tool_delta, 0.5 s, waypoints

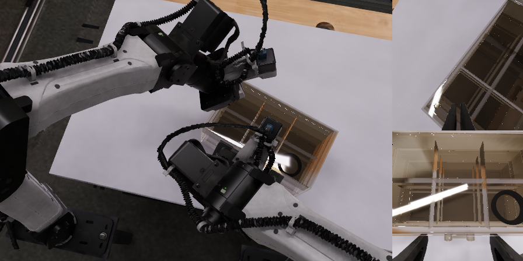R 101 618 154, 33 79 52, 85 -1 -53, 77. L 84 591 289, 62 78 7, 10 1 -100, 5. Camera 709, 0 94 34, 100 0 0

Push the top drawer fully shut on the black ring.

R478499473501501501501 L487502500499494497501
